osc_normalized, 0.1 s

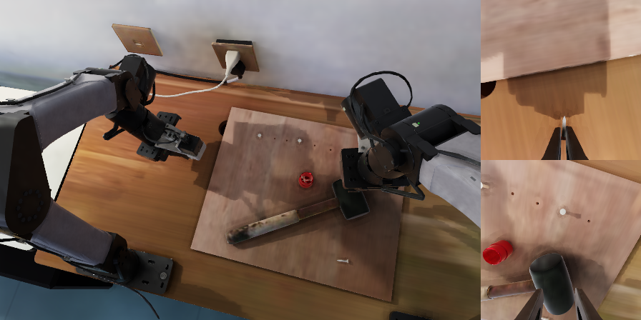R 252 -116 90, 10 6 -99, 24 -97 -3, 34. L 255 247 26, -8 -46 -88, -98 21 -2, 6. Camera 50 -1 709, 29 17 -94, 22 -97 -11

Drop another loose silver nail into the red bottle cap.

[0.014, -0.036, 0.004, 0.008, -0.039, -0.045, 0.26, 0.003, -0.057, 0.030, 0.045, -0.013, -0.020, 1.00]
